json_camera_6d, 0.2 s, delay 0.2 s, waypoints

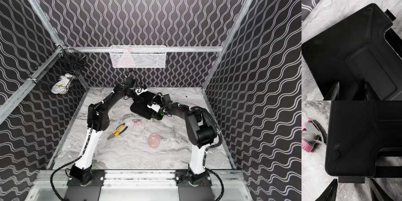R 26 108 876, -56 29 78, 46 -68 58, 50. L -79 -16 937, 52 27 81, 48 68 -55, 41. Camera 799, 0 -63 -78
{"right": {"position": [0.026, 0.108, 0.876], "rotation": [-0.692, -0.678, -0.249, 0.456, -0.677, 0.577], "gripper": 0.050}, "left": {"position": [-0.079, -0.016, 0.937], "rotation": [0.701, -0.676, -0.227, 0.483, 0.684, -0.546], "gripper": 0.041}}

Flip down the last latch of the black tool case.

{"right": {"position": [0.018, 0.100, 0.872], "rotation": [-0.682, -0.669, -0.296, 0.437, -0.697, 0.568], "gripper": 0.024}, "left": {"position": [-0.083, 0.012, 0.948], "rotation": [0.728, -0.670, -0.147, 0.484, 0.654, -0.582], "gripper": 0.042}}
